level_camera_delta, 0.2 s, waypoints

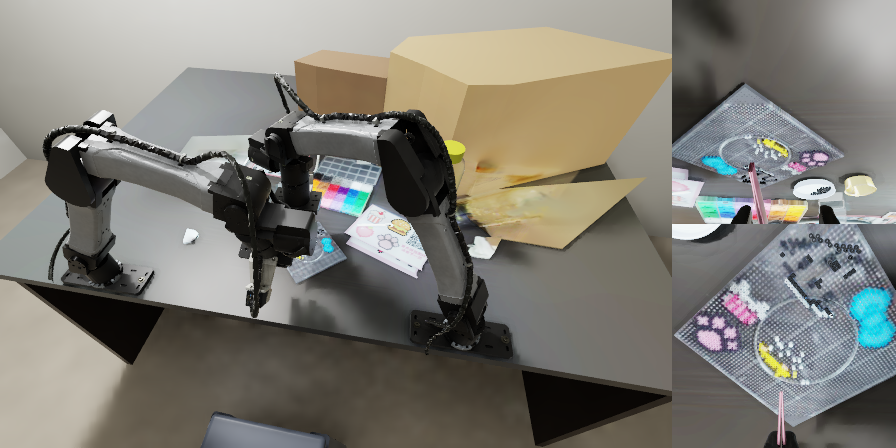R -88 583 504, -3 100 -8, 99 2 -15, 3. L -122 572 414, 7 93 36, -98 -1 19, 33. Camera 672, 0 75 66, 100 0 0

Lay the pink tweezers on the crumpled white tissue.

R488502504503506497497 L505508511503502501499
